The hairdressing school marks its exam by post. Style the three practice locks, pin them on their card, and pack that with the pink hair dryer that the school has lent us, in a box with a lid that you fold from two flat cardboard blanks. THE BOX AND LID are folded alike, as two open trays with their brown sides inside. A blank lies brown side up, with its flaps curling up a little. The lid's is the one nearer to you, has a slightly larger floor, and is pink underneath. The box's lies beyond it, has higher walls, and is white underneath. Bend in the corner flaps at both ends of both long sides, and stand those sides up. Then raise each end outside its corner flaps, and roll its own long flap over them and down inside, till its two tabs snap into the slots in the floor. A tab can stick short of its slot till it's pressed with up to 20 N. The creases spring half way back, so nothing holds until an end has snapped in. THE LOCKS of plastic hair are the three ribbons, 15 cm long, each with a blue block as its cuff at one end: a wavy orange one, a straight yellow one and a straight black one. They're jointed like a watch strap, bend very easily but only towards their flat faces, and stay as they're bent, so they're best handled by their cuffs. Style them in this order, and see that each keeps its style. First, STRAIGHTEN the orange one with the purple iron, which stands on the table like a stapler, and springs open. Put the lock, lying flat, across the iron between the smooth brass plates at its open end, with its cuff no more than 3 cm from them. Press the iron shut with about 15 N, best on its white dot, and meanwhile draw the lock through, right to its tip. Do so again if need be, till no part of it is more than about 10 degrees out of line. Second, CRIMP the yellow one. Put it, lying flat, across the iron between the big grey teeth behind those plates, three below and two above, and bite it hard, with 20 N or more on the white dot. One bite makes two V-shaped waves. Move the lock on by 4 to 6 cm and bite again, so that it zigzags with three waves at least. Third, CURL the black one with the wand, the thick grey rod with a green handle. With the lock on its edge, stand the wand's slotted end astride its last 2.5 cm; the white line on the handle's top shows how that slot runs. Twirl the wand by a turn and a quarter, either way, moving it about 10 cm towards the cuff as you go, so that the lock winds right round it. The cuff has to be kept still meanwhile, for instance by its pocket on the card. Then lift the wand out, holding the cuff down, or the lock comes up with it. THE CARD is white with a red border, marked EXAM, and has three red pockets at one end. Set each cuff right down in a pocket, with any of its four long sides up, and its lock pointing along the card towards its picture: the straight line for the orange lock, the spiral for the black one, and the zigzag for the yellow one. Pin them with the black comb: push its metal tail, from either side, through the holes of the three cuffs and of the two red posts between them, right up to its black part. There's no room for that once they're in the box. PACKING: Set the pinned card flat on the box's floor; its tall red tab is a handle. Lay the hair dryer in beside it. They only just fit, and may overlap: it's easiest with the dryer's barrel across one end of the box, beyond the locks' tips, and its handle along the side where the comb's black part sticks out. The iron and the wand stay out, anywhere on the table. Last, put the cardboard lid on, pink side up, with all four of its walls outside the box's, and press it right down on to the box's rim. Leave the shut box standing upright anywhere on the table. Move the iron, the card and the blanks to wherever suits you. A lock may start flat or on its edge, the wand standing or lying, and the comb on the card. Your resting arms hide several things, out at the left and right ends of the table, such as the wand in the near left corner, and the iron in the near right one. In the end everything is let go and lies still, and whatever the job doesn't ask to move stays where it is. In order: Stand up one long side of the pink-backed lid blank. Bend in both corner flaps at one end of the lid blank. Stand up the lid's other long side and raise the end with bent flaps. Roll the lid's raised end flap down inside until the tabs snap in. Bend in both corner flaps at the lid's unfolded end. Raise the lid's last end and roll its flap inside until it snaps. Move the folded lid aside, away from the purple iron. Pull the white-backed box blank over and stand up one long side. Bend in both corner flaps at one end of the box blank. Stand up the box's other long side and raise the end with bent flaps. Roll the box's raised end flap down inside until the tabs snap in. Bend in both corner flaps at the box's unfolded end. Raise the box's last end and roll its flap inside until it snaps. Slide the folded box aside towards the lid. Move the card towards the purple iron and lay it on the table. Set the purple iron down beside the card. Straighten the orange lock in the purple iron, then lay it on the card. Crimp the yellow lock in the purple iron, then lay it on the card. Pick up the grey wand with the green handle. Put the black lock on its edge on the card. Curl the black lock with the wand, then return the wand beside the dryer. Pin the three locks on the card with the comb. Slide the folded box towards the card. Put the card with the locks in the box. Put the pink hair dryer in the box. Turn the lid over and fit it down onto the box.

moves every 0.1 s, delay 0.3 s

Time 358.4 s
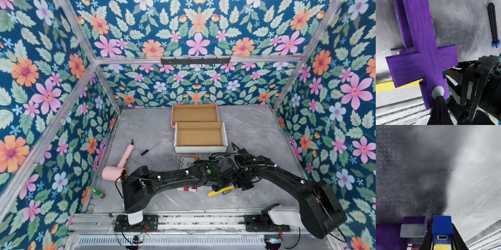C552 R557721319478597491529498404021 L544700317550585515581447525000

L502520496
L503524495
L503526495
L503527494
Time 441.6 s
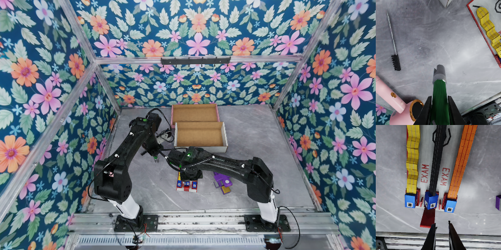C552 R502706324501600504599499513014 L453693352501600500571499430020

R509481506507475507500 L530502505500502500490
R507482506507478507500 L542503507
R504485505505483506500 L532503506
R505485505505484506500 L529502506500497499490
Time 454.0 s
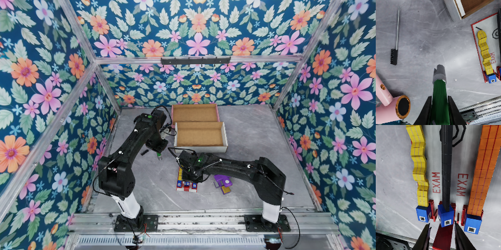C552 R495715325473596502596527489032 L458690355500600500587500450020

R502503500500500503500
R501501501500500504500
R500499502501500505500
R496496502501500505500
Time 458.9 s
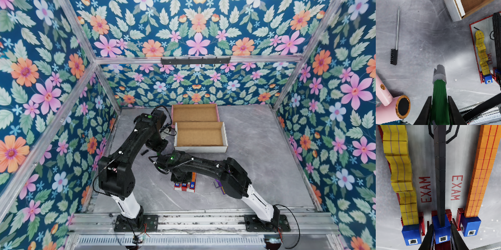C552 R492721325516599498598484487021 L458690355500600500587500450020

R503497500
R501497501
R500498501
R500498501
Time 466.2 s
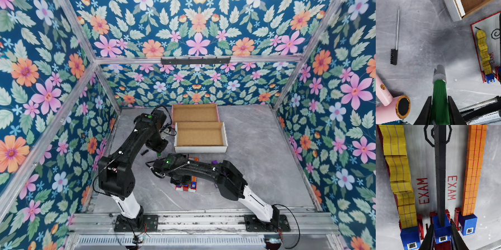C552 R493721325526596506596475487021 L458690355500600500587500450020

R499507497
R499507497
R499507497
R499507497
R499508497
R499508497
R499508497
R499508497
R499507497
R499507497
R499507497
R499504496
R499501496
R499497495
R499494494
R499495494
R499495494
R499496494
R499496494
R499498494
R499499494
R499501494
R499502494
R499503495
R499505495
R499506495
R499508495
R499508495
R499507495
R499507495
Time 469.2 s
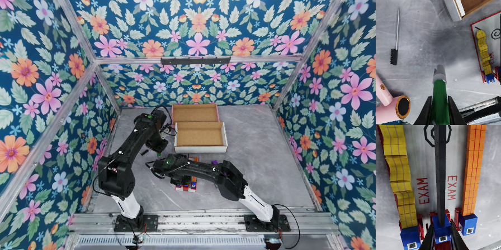C552 R493721325526596507596475487021 L458690355500600500587500450020

R499507495
R499507495497501500490
R499507495497501500490
R499507495497501500490
R499507495497500501490
R499507495497500500490
R499507495497500500490
R499507495497500500490
R499507495497501500490
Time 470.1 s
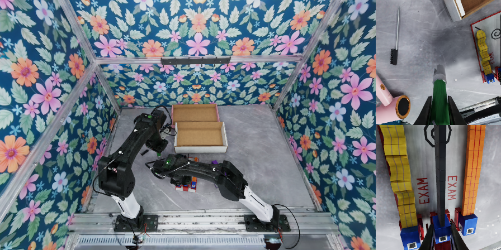C552 R493721325526596508596476487021 L458690355500600500587500450020

R499507495497501500490
R499502497497501500490
R499497498497500500490
R499492499497500500490
R499488501497500500490
R499482498499500500490
R500477496501500501490
R500480496
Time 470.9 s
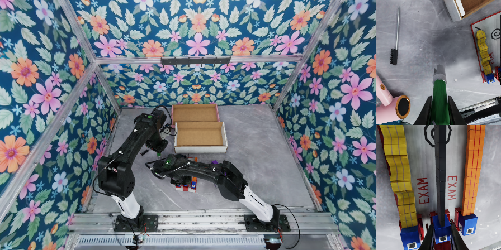C552 R493721325526596507596475487021 L458690355500600500587500450020

R501485496
R501486497
R502489499
R501490500
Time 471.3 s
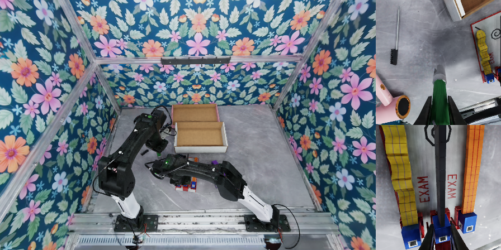C552 R493720324527596507596474487021 L458690355500600500587500450020

R500490500
R499489501
R499489501
R499489501
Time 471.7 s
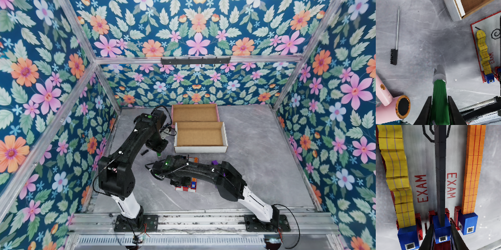C552 R494721324528596507596473487021 L458690355500600500587500450020

R499489501
R499489501
R499489500
R499489501
R499489501
R499489501
R499489501
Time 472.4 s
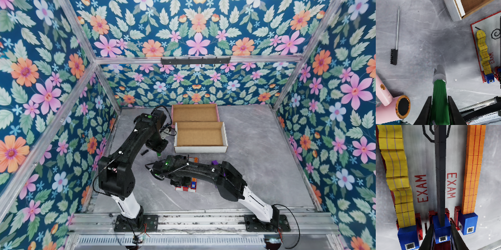C552 R494721324527596507596474487021 L458690355500600500587500450020

R499489500
R499489500
R500491500
R500493500
R500495500
R500495500
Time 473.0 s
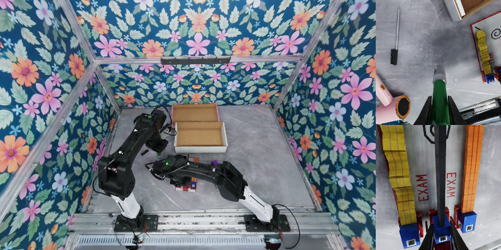C552 R493720324526596508596475487021 L458690355500600500587500450020

R500495500
R500495500
R500495500
R500495500
R500495500
R500495500
R500496500
R500496500
R500496500
R500496500
R500496500
R500496500
R500497500
R500498500
hold
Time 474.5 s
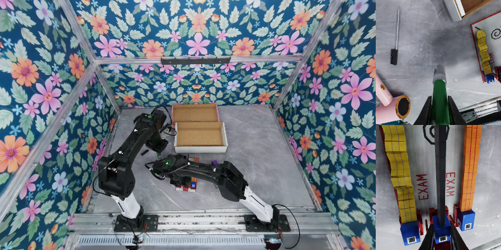C552 R493719324526596508596475487021 L458690355500600500587500450020

hold
hold
hold
hold
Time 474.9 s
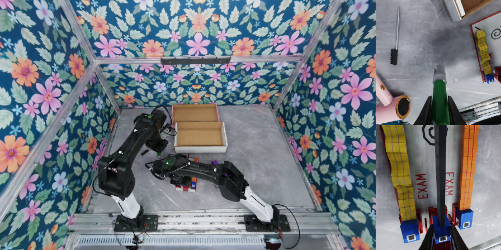C552 R493719324526596508596476487021 L458690355500600500587500450020

R499501500
R500503499
R500504499
R500505499
R500507499
R500509500
R500510500
R500511500
R501511500
R501512500
R501511500
R500509500
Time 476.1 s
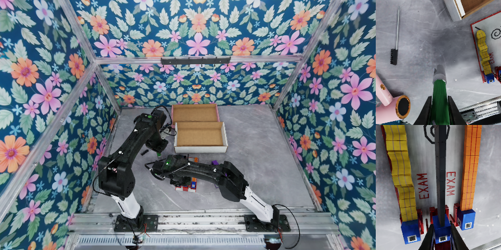C552 R493720324525596508596476487021 L458690355500600500587500450020

R501508500
R501507500
R501507500
R501507500
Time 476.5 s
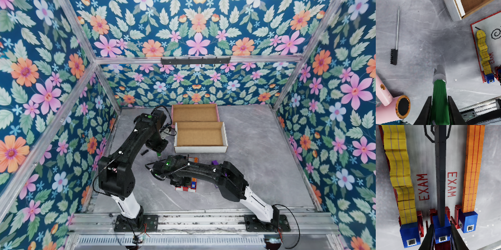C552 R493720324525596508596476487021 L458690355500600500587500450020

R501507500
R501507500
R501507500
R501507500
R501507500
R500505500
R500504500
R500504500
R500504500
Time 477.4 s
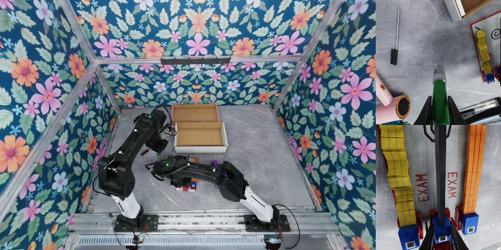C552 R493721323525596508596476487021 L458690355500600500587500450020

R500504500
R500504500
R500504500
R500504500
R500504500
R500504500
R500504500
R500504500
R500504500
R500504500500500500514
R500504501
R501504501499501500509
hold
R498496501
R498491500
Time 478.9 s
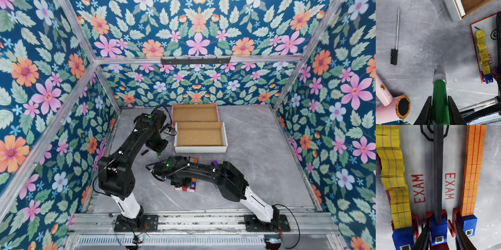C552 R494722323526596508596476487033 L458690355500600500587500450020

R497486499
R497482499
R498482498
R500484496
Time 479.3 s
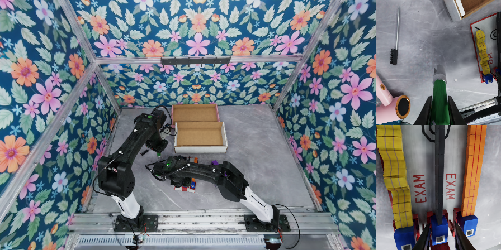C552 R492720324524597509596477486031 L458690355500600500587500450020

R502490495498500497500
R504497495498500496500
R505502495497500495500
R504502496498500496500
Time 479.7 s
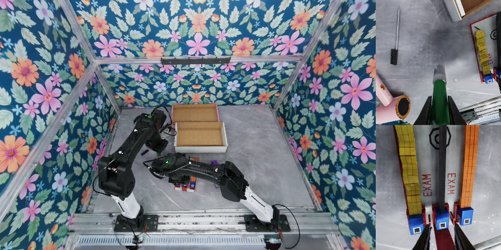C552 R491715324522597510597480485031 L458690355500600500587500450020

R502502496498500497500
R502504497498500497500
R502504497498500497500
R502504497498500497500
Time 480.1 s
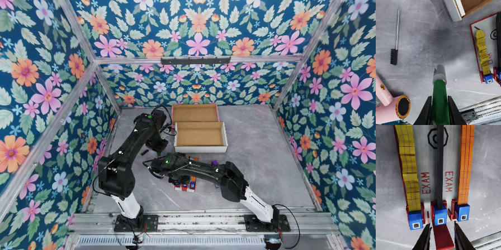C552 R491714324523597510597479486031 L458690355500600500587500450020

R503504497498500497500
R502504497498500497500
R502504497498500497500
R502504497498500497500
R501504497498500497500
R501504497
R501504497
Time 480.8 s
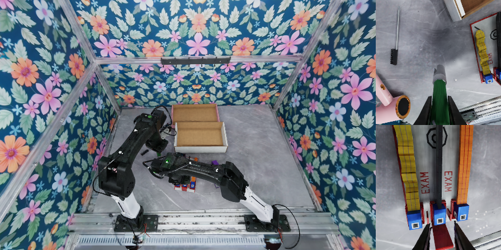C552 R492714324524597509596478486031 L458690355500600500587500450020

R502504497
R502504497
R502491499
R502478501499500499500
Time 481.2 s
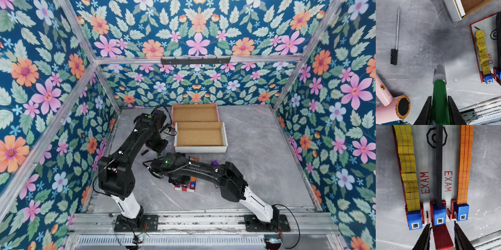C552 R492714324524597509596478486031 L458690355500600500587500450020

R505470502501495504500
R512468502502490507500
R517474502502485507493
R511473505502483509493
R508478508502479509490
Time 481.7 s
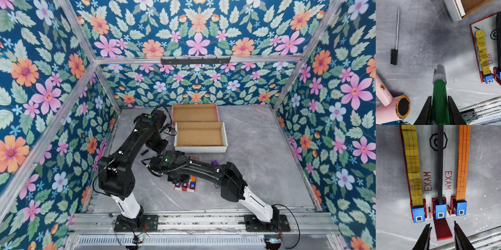C552 R493710323524597509597477488031 L458690355500600500587500450020

R511487509501477507494
R516491509501474505491
R516488510501472505494
R512486509501472506492 L515502502500504500490
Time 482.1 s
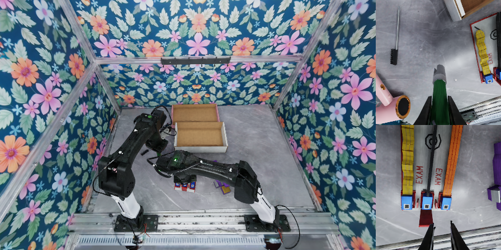C552 R499705323517598512598482507018 L458690355500600500587500450020

R510485509501474506495 L530505503500508500490
R508488507501477505500 L538506505500511500490
R509490506502478505500 L543509508500511500490
R510491505502478505500 L543510510500511500490
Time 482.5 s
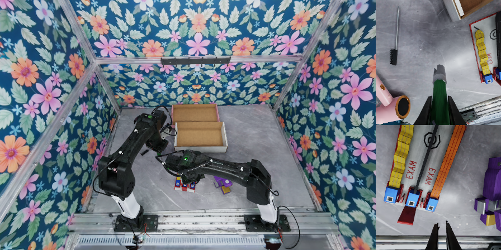C552 R505703324512598514595484528008 L461690354500600500585500447020

R510490505502479505500 L541510510500510500490
R509488507502479506500 L543510511501510500490
R508488507502478506500 L543510510501510500490
R508490505502479505500 L541510510500510500490
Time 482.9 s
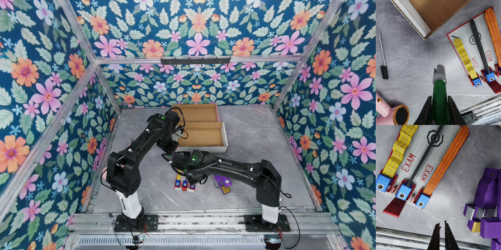C552 R510702324509598517587484547007 L476692355500600500575500434020

R508490504502479505492 L543511509500511500490
R508491503502479506492 L543511509500512500490
R508491504502480506500 L540511506499512501490
R510490504503477507500 L526509503499508502490
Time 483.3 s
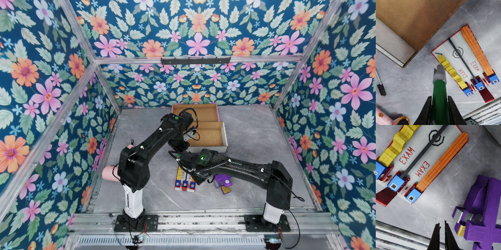C552 R515701325505598519578484560000 L488694357501600501569500427020

R511489504504474507500 L512507501499505502490
R513489503504472507500 L501506499498502502490
R512488504505470507500 L499505500
R511489504506469507500 L500505501
